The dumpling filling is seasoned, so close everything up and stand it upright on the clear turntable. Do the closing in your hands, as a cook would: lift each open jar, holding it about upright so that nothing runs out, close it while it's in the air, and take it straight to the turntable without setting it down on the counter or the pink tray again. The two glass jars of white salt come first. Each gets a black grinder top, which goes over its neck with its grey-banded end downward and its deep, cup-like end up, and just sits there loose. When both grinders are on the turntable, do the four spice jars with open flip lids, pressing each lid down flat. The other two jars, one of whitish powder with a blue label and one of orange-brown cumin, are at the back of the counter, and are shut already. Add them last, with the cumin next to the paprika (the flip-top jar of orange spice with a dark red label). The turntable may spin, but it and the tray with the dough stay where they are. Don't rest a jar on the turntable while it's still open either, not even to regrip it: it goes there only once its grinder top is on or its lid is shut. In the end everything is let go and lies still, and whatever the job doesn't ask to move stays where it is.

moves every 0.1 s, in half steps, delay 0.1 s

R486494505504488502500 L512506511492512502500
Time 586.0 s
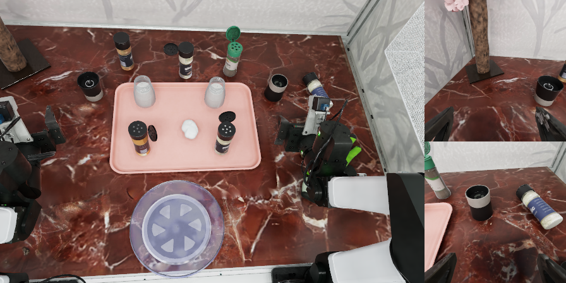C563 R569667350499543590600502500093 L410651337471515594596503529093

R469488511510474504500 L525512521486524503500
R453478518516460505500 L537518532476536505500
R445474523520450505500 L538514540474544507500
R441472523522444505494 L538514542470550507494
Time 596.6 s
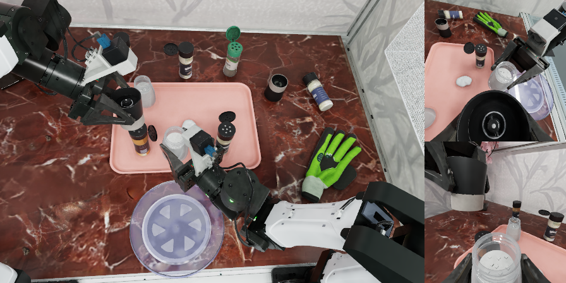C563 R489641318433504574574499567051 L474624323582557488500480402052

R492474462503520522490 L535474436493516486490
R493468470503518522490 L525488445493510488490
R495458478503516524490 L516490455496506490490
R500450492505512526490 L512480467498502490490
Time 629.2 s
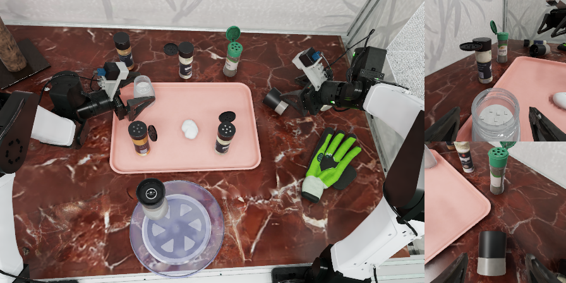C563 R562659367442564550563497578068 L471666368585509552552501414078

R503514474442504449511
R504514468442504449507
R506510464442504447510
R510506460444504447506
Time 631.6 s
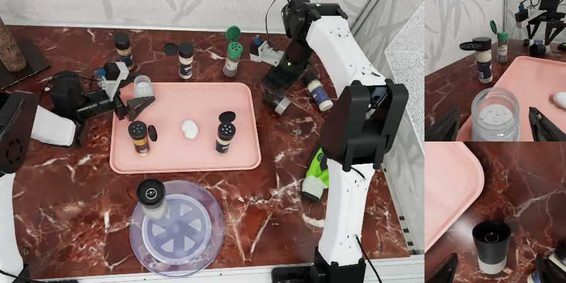C563 R557666371498600506564497576090 L471666368585509551552501414078

R503500484492498496500
R503500484492498496500
R503500486494498496500
R502500492
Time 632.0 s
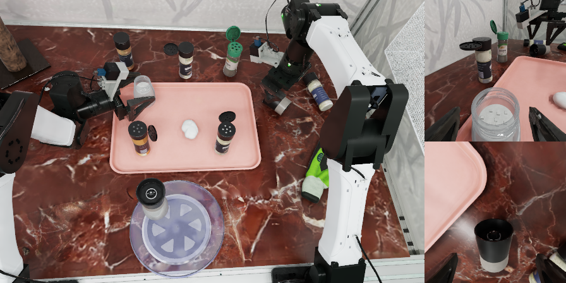C563 R558667370498600504564498576090 L471666368585509551552501414078

hold
hold
hold
hold
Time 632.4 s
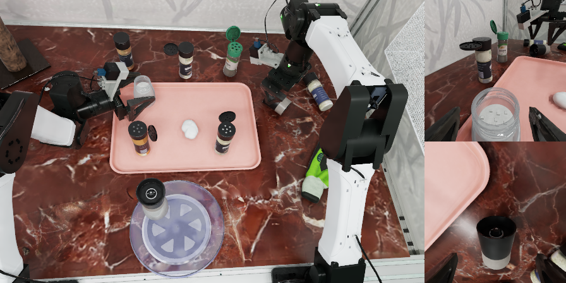C563 R558666369500600502564499577090 L471666368585509551552501414078

hold
hold
R500520506504498500500
R500536510
R501546512506498502500
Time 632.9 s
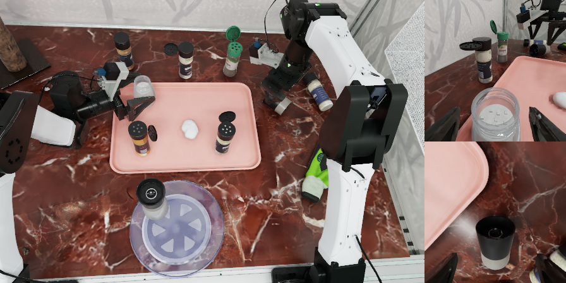C563 R558667369500600502564498577090 L471666368585509551552501414078

R501542516508498502500
R501528516508498502500
R500522510506500502500
R500520504
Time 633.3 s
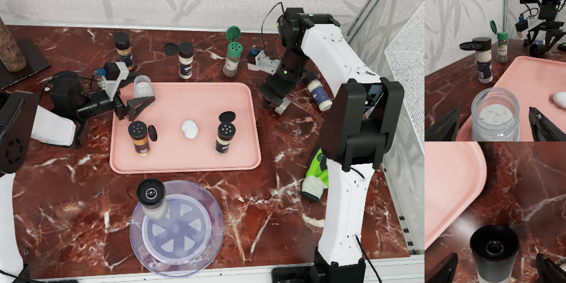C563 R558673370500600504563497577090 L471666368585509551552501414078

R502524496500500502500
R500522496
R500518498500500502500
R500520496
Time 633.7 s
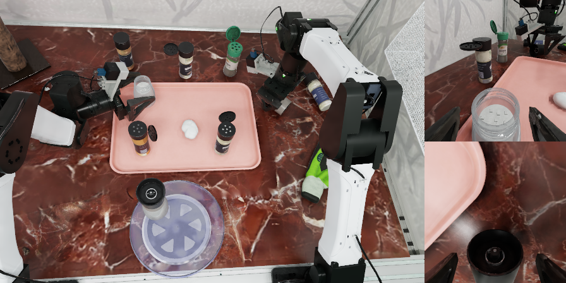C563 R558676369500600503563497578090 L471666368585509552552501414078

R500516496498500500500
R500514496
R500510498
R500508498
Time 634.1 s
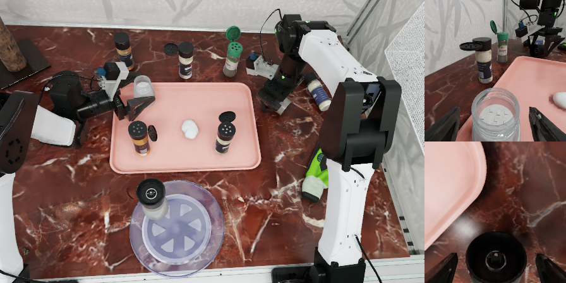C563 R558677369500600503563498578090 L471666368585509551552501414078

R500506498
R500506498
R500506498
R500506498
hold
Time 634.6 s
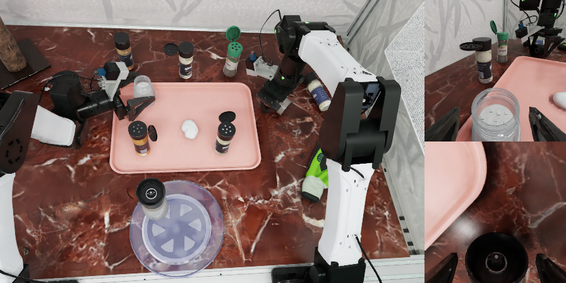C563 R558678369500600502563498578090 L471666368585509551552501414078

hold
hold
hold
R500500498500500502460 L500500500500500500460
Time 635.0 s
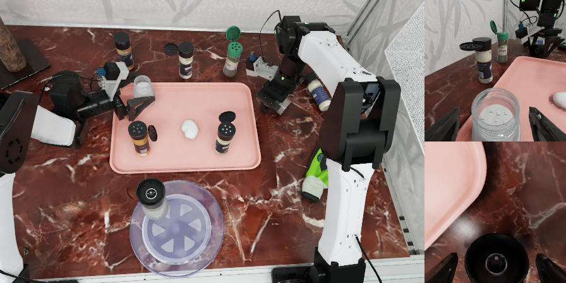C563 R558678369500600502563498578090 L471666368585509551552501414078

R500500498500500502460 L500500500500500500460
R500500500500500502460 L500500500500500500460
R500496502500500502460 L500500500500500500460
R500496502500500502460 L500500500500500500460
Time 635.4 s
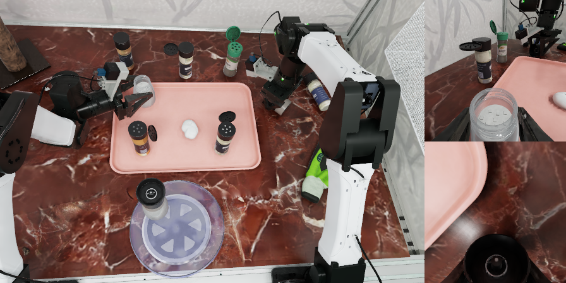C563 R558679369500600502563498578052 L471666368585509551551501414052

R500496502500500502460 L500500500500500500460
R500496502
R498496502
R498496500
hold
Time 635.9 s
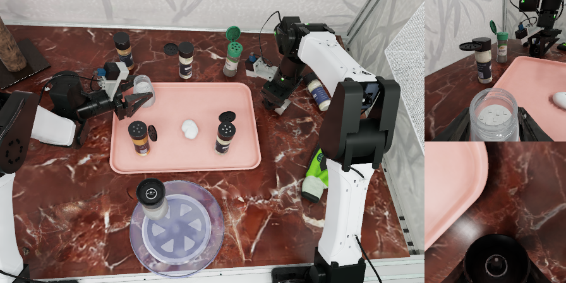C563 R558679369500600502563499578052 L471666368585509551551501414052

R500498498
R500496494498502500490
R502466490 L502462502510500498490
R503434486496502498490 L502424504520502497490
R498406490498502502490 L502412504518502497490
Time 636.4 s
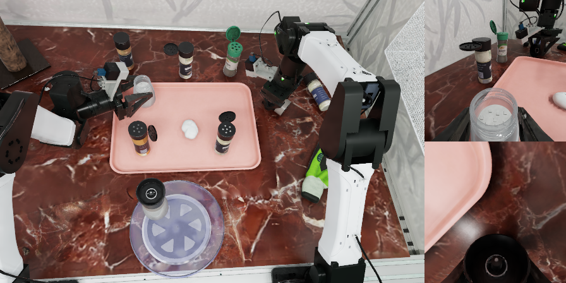C563 R558677368499600501563500578052 L471666368585509551551501414052

R492394492498502504490 L500400502516502497490
R495424486 L502412502516502497490
R468424464499502518490 L500408502512500497490
R440424447503502530490 L500406504508498498490
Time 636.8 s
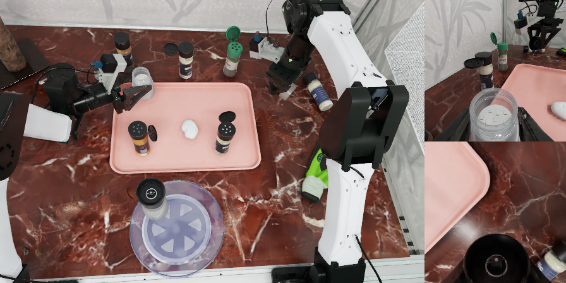C563 R556663370496600505563499578052 L471658369585507552551504414052

R423402432510502545490 L511390482504494498490
R411368434524504551490 L524372465506488496490
R409360436531504558490 L545370436506482494490
R411372436531504560490 L562384419504480492490
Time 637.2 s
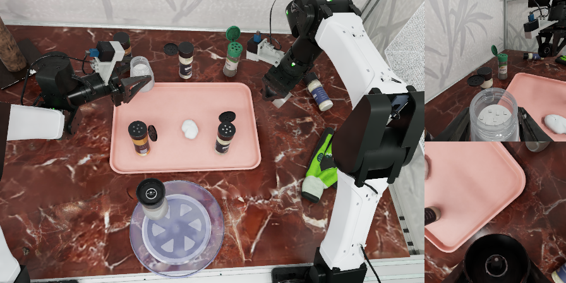C563 R547653359478598503562511577052 L473645366584506554554505416052

R421398444525502555490 L558416421502480492490
R430416455522502551490 L545438432500478492490
R436422461520502547490 L531452443500476492490
R451438476518502535490 L514464467500478492490
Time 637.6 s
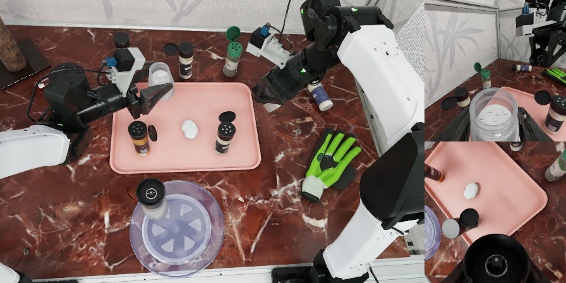C563 R538640348456589511560520578052 L485633351582505556556505417052

R451434472518500535490 L512462463502480492490
R451430468520500535490 L520458453504482490490
R448426454520500539490 L529456435502482490490
R458432466518500533490 L522454449505486488490
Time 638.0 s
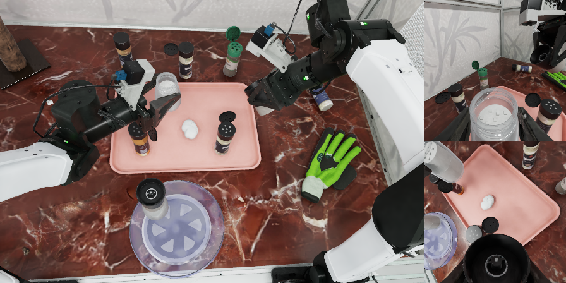C563 R532634342443581515557525578052 L490632343578506562562503422052

R457428468518498535490 L518454453505484488490
R458428466518498537490 L516458453505482488490
R454430454518496539490 L521460441503480488490
R462434462518496533490 L516460451503484488490
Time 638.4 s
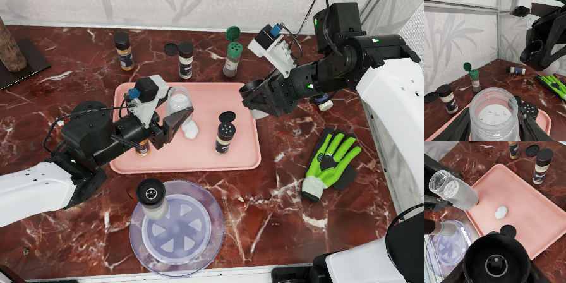C563 R528628336433571519553529579052 L496630333576506565565502424052

R460426464520496535490 L512456453503484486490
R462426462520496537490 L510458452503482486490
R458426452518494539490 L515462439501480486490
R466432462516496533490 L512464451501486488490
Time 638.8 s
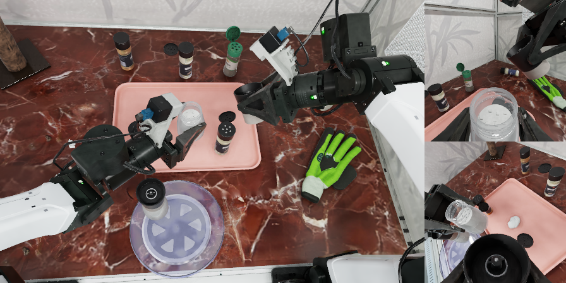C563 R523621330423560521548533581052 L502627323574505567567500426052

R466426462518494535490 L508462452501484486490
R468428460518494535490 L506462454501482486490
R464426448518492539490 L513460441499482484490
R470430459518492533490 L510462448501488484490
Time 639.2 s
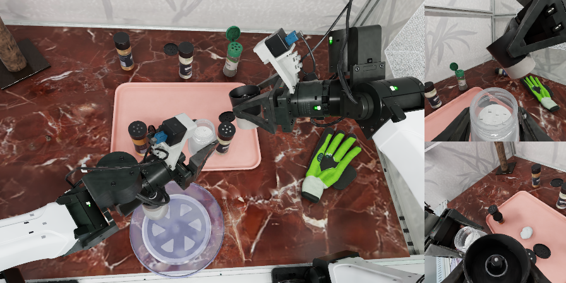C563 R519614323415548522542536583052 L508625313573505568568499427052

R470422453522492537490 L506470452499488484490
R470416449522490539490 L504478454499488486490
R473420443522490539490 L504480450497488486490
R475426437522490537490 L508482448499494486490
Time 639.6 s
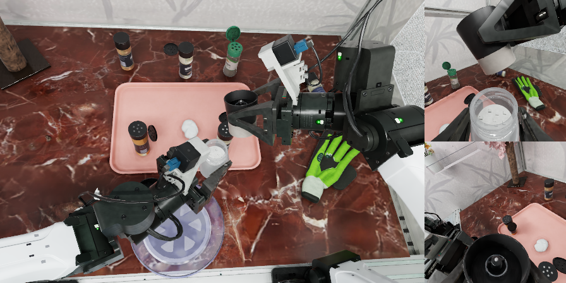C563 R515608316408534521534538586052 L513625303573505569569497427052

R481442439520492533490 L502482462499492486490
R485458443517494529490 L497482474499492484490
R488460455515496525490 L497480480499492484490
R491472470513498519490 L497480486499494484490
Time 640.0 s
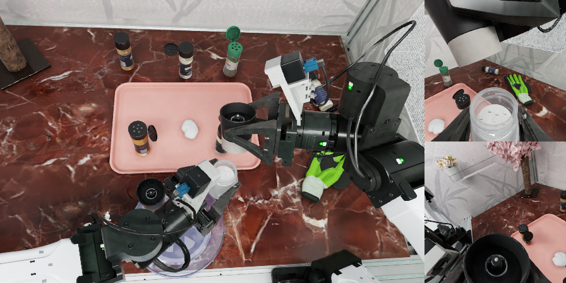C563 R512603307404521518525539589052 L516625295573505568568496427052

R495482480513500513490 L496480490499496486490
R499490484512502509490 L496482494499496486490
R501494488512502505490 L498482494499498488490
R501494488512502505490 L500482492501498488490
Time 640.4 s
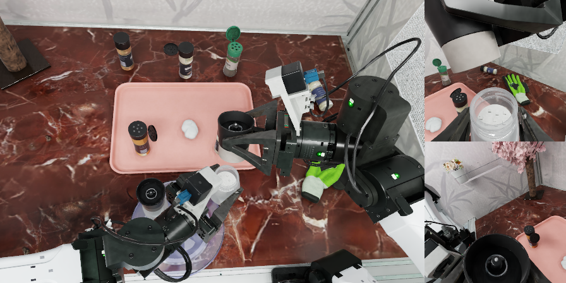C563 R512604304403518517523540589052 L517625293573505568568495427052

R500496490512504505490 L500482492501498488490
R501500488510504502490 L500482492501498488490
R502494492512504503490 L500482496501498488490
R502488496512504505490 L498482500501498488490
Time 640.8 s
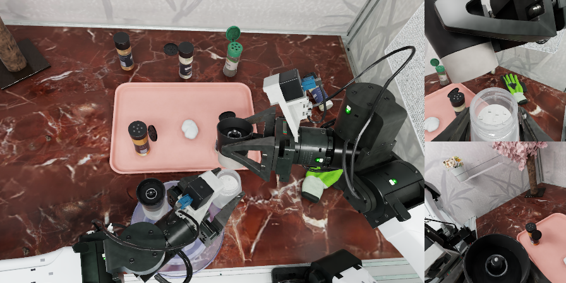C563 R512606302403519516523540589052 L517625291574505567567495426052

R502488498512504505490 L498482502501496488490
R502488498512504505490 L496482502501496488490
R502486498512504505490 L496482502501496488490
R502484498512504505490 L498482500501498488490
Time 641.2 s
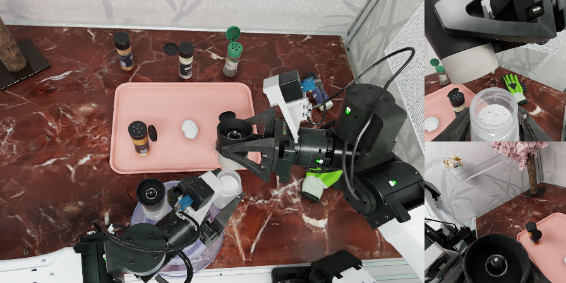C563 R512606302403519516523540589052 L517625291574504567568495426052

R500484500512504505490 L498488500498498492490
R500488502508502502490 L498494500
R500494502
hold
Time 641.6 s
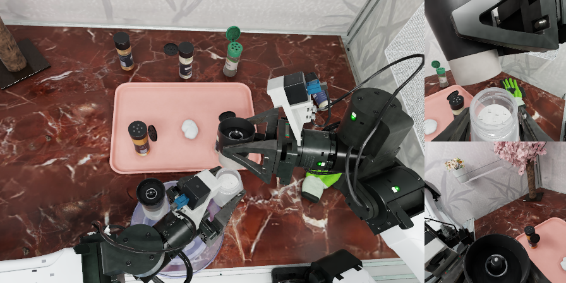C563 R512605301403516518523536590052 L517623291573501568568491427052

hold
hold
R496510494512500499490
R491522488522500497490
R491530478516500497490
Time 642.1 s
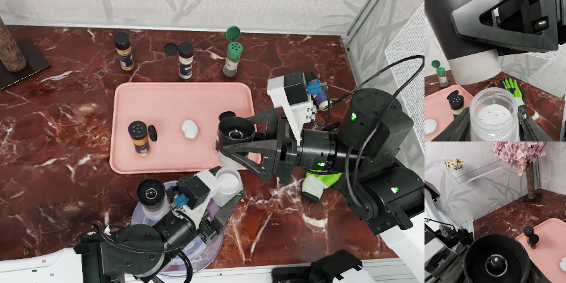C563 R512605301403516519524535591052 L517623291573501568568491427052

R495528476508502498490
R499520476
R499520474
R497522472 L500494500
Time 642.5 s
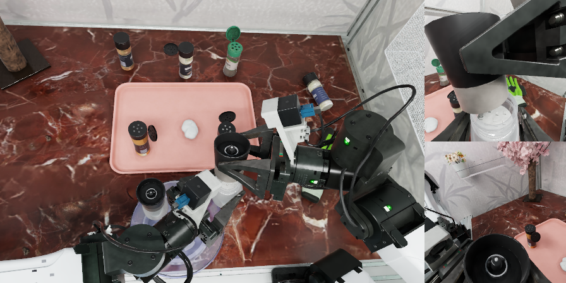C563 R511609297403515520524529593052 L517624291573503568568492427052

R497524474494502498490 L500490500
R493522476496500496490 L500488500
R491518480500498496490 L500488500
R499520478504494494490 L498490502
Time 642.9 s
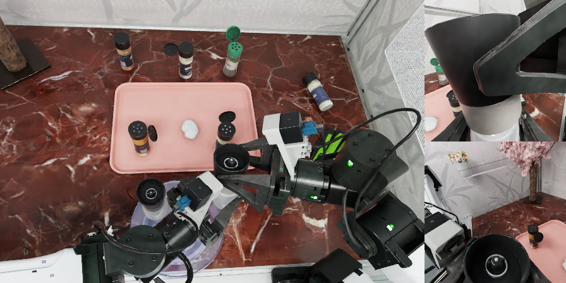C563 R510610293403514522525526593052 L517624290573503568568492427052

R507524474508490492490 L500490502
R501520474518490493490 L500490500
R495518480526490491490 L498490502
R491520482529490489490 L498492504
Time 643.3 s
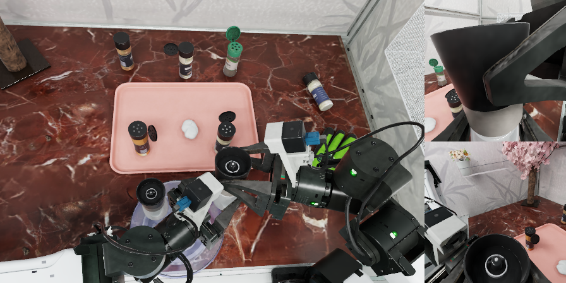C563 R511610291404513523525517595052 L518624290574503567567492426052

R493520482529490489490 L498492504
R495518486529490489490 L498494502
R496514490528488491490 L498494502
R498506498520490493490 L500494502
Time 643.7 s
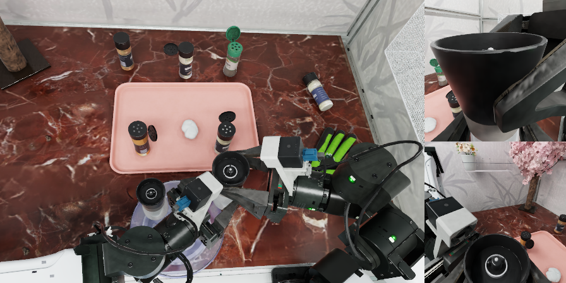C563 R510610290403512522523501597052 L517624290574502568568492427052

R498500504514492495490
R498502502504496494490
R498502500496498496490
R500502500494500496490
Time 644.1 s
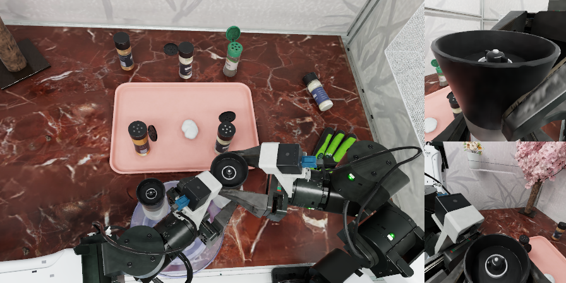C563 R510610289403512520519493598052 L517623291573502568568492427052

R500504502494500496490
R502504502494500496490
R502504502494500496490
R500504502494500496490
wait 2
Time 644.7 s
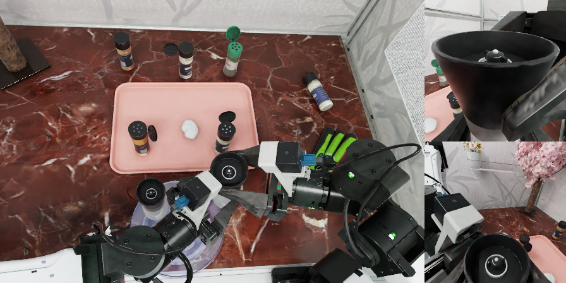C563 R510610289403513520519494598052 L517623291573502568568491427052

hold
hold
hold
R500500500498500500519 L500500500
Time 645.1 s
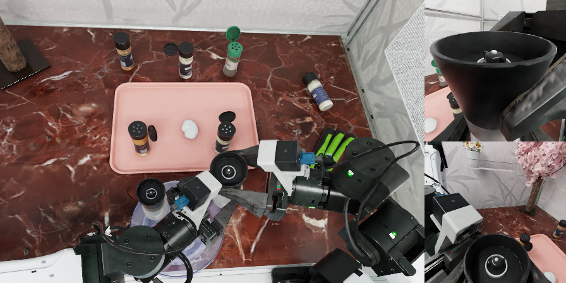C563 R510610289403514520519495598052 L517623291573502568568491427052

R502498502498502498519 L498502500
R500500496496498498517
R500498492498496500500
R519494475500490500500 L500504500
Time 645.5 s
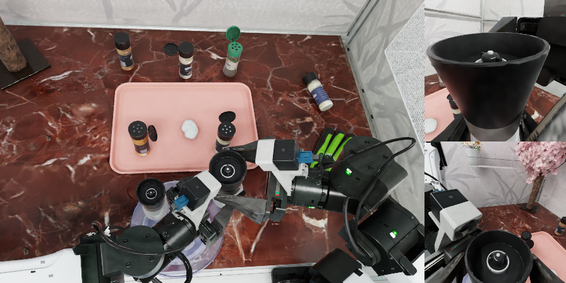C563 R510611289403516519519498598070 L517623291573501568568491427052

R538492460502484502500 L500506502
R562480459506488504500 L498506502
R574472457508490506500 L496506504500498502490
R556474463506488506500 L498506504
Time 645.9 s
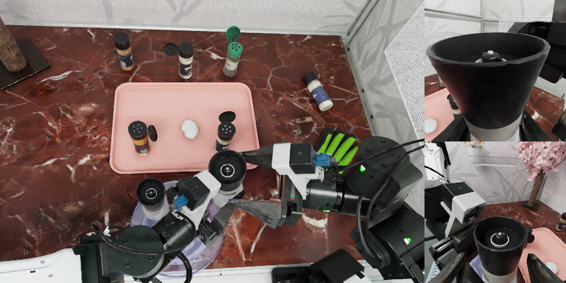C563 R517610287403516519519498598070 L517623291573501568568491427052

R533490474502488502500 L486502501500492498490
R517502481500488500500 L476498501500484496490
R522508499504496500500 L458512494498474498490
R531508515510502500500 L442530489496464502490
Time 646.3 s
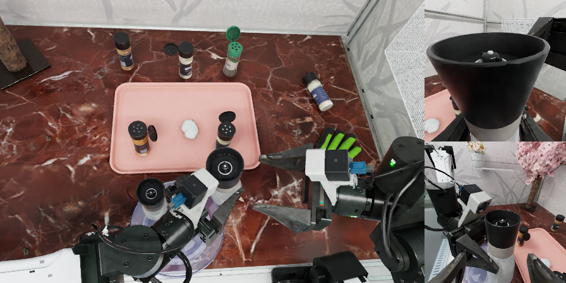C563 R523608286403514519518497598070 L515621292570500571571490430052

R526528533512506499500 L437554479494462510490
R518544543512508497500 L437570481491460514490
R512558551512510495500 L435574483491460516490
R508554544510510494500 L443564487493466514490
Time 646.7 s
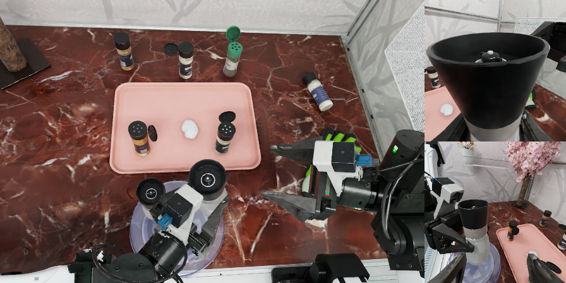C563 R528612292404515525524494597070 L509625287559501581580490441052

R509554555510512494500 L443568483495468516490
R509556560510512494500 L443574477495468516490
R511568569508514494500 L439582469495468518490
R509556559508512494500 L447576475497474520490
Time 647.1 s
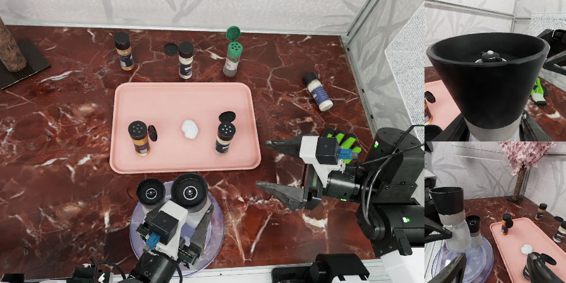C563 R529621299406517529528494596070 L502630284548504588587489452052

R509552557510514494500 L457584484497478518490
R511552557512514495500 L467590488499482518490
R511564563510516494500 L473600487499486518490
R512554553508514496500 L477586487499490516490
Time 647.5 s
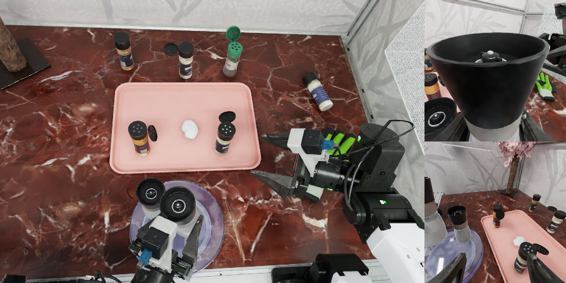C563 R530631307408520533533494594070 L499637280541506591591488460052

R512552553510514496500 L484570499499496514490
R512552553510514494500 L492560510501498514490
R513558555508516494500 L497564512503502516490
R510538541508514496500 L498558510503502520490
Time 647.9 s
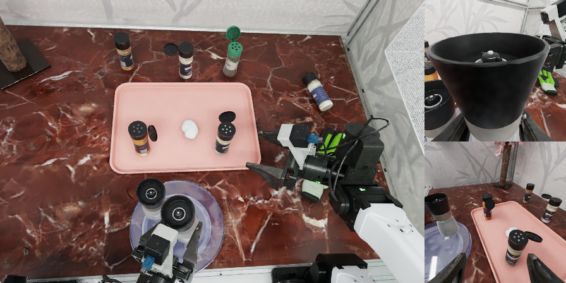C563 R531642315410523538538495593070 L499644280540507591591487461052

R510536535508512496500 L492554508503502520490
R509526530510510496500 L490546508503502520490
R509534528504510496500 L488552507503500522490
R509534522502510498500 L486556507503500524490
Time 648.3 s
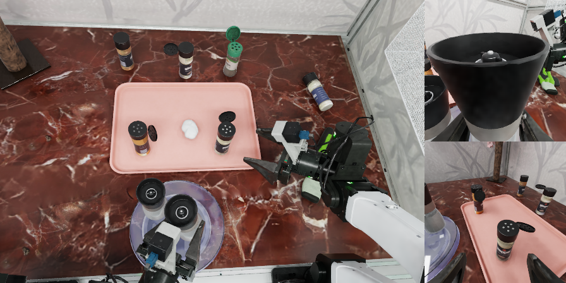C563 R532649321413525541542496591070 L500647281541506591591487460052

R507526518502508498500 L486554505503500524490
R505516512504506500500 L484548503503500524490
R506512508502506500500 L484546503503498524490
R504512506500504500500 L482546503503498524490
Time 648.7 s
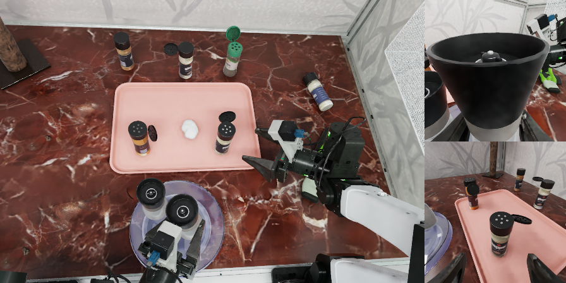C563 R532653323414527543544496590070 L500649282541506591591487460052

R504518504496504500500 L482550503503498526490
R504522502494504500500 L480550505503498526490
R504520504494504500500 L480550505503496526490
R504516504 L478550505501496526490
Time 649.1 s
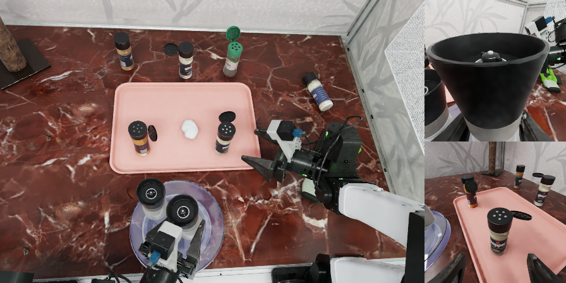C563 R532656324414528543544499590070 L500650282541506591591487460051

R502510502 L480548503501498526490
R502504502 L480544503501498526490
L480544503503498526490
L480542503503498524490
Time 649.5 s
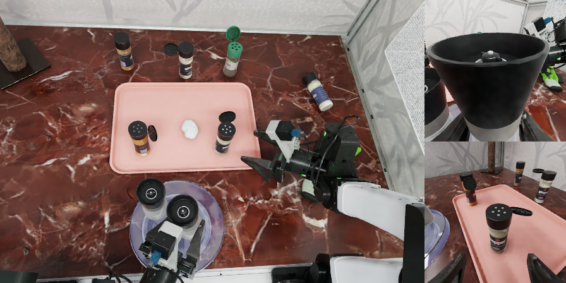C563 R533658324414529543545500589070 L500650282541507591591488460051

L480542503501498524490
L482536501501498522490
R502502498 L488524501501498516490
R502504498 L492514502502498508490
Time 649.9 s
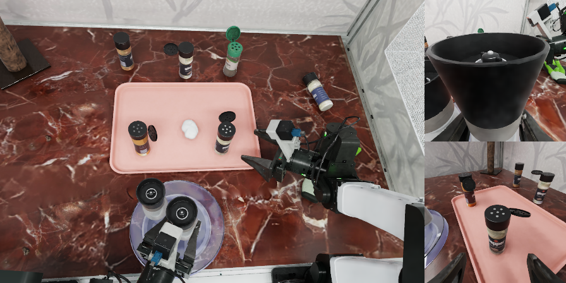C563 R533657325415528544545499589070 L499654282540509591592495460051

L496508502
L496502500
L498496500
L498494500
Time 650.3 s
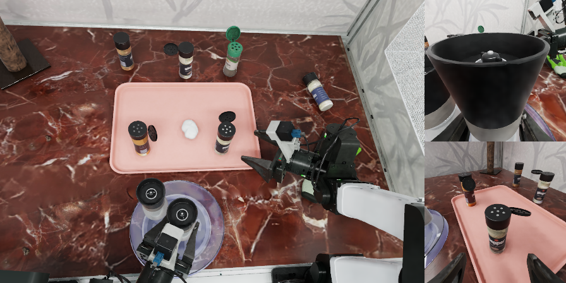C563 R533658324415528544546499589070 L498656282539511591592499460051

L498494500
L500494500
L500496500
hold
